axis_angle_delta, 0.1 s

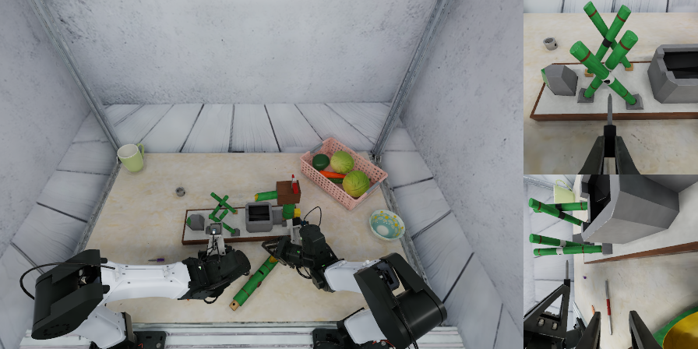R 257 -83 76, 44 79 -43, -2 -47 -88, 26. L 256 65 101, 86 5 -52, 4 -100 -3, 11. Camera -127 -64 881, 65 0 -76, -1 -100 0

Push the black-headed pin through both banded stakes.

right position: 0.3 0.4 0.6; rotation: 0.59 -0.76 0.27 1.8
left position: 0.1 0.4 0.8; rotation: -0.84 -0.54 0.05 1.7; gripper: 0.0
